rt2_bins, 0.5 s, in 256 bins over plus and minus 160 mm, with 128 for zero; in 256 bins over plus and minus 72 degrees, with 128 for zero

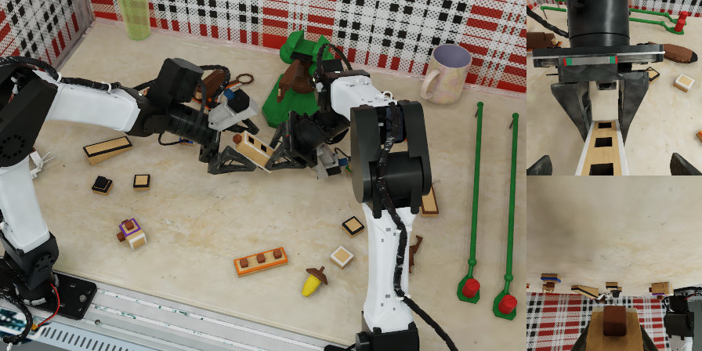R 338 -30 90, -19 68 -71, -96 -26 0, 31. L 323 6 128, 20 -86 -47, -98 -22 0, 91. Camera -397 -216 952, 62 17 -77, 27 -96 0

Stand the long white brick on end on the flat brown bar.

0 128 128 128 128 128 128 255 128 128 128 128 128 128 8
